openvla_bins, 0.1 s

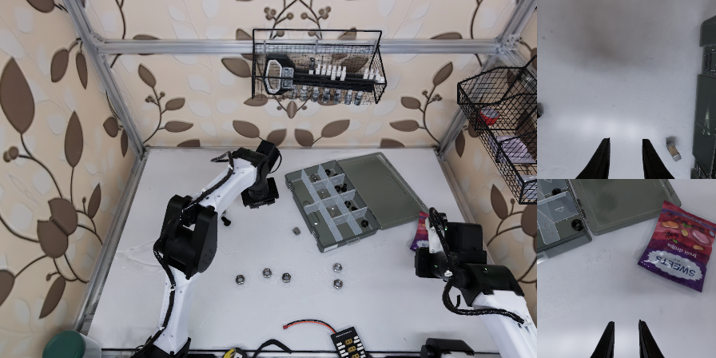R 394 200 805, 5 8 100, 100 4 -5, 20. L -18 75 969, 10 48 87, 97 -26 3, 28. Camera 881, -1 -63 -78

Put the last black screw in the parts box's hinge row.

128 128 128 128 128 128 54 120 128 129 125 123 123 73
